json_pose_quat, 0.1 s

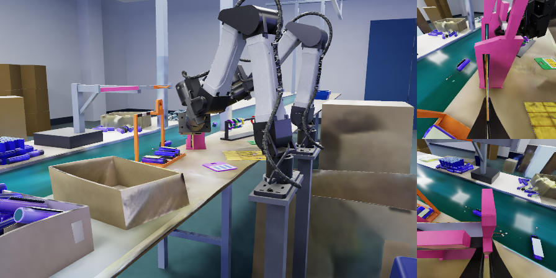R 395 -199 124, 83 35 -43, 43 -90 8, 8. L 341 -26 80, 44 -80 -41, -88 -48 0, 2. Camera -165 1025 258, 39 -90 -18, -92 -39 0
{"right": {"position": [0.395, -0.199, 0.124], "rotation": [0.084, -0.821, -0.205, -0.526], "gripper": 0.008}, "left": {"position": [0.341, -0.026, 0.080], "rotation": [0.277, 0.722, -0.429, 0.466], "gripper": 0.002}}

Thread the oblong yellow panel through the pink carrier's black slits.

{"right": {"position": [0.382, -0.177, 0.113], "rotation": [0.131, -0.822, -0.227, -0.505], "gripper": 0.000}, "left": {"position": [0.340, -0.022, 0.083], "rotation": [0.280, 0.721, -0.438, 0.458], "gripper": 0.000}}
